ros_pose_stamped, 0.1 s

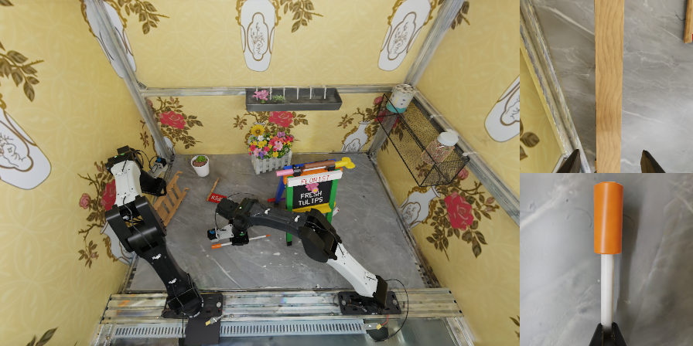R 223 174 38, -6 26 -96, 98 20 -1, 7. L 383 481 173, 25 -7 -96, -28 -96 -1, 46. Camera -140 64 889, 65 0 -76, -1 -100 -1
right_pose: {position: {x: 0.2231, y: 0.1739, z: 0.0379}, orientation: {x: -0.627, y: -0.767, z: -0.083, w: 0.108}}
right_gripper: {position: 0.0073}
left_pose: {position: {x: 0.3825, y: 0.4806, z: 0.1726}, orientation: {x: 0.981, y: -0.143, z: 0.132, w: 0.015}}
left_gripper: {position: 0.0461}

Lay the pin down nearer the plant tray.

right_pose: {position: {x: 0.2252, y: 0.1753, z: 0.0299}, orientation: {x: -0.627, y: -0.767, z: -0.087, w: 0.107}}
right_gripper: {position: 0.0000}
left_pose: {position: {x: 0.3874, y: 0.4807, z: 0.1493}, orientation: {x: 0.981, y: -0.143, z: 0.130, w: 0.016}}
left_gripper: {position: 0.0469}
